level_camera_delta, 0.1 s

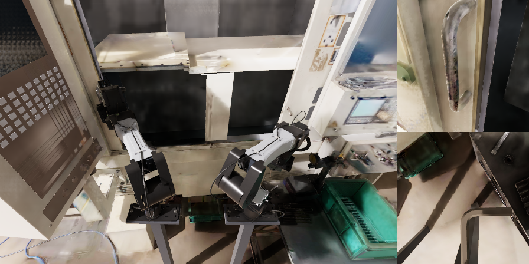R 301 625 531, 4 95 29, 88 11 -46, 4. L -374 423 690, -58 27 77, 80 0 60, 44. Camera 903, -1 63 78, 100 1 0

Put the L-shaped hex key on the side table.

R545507466504488494496 L500500500500500500501
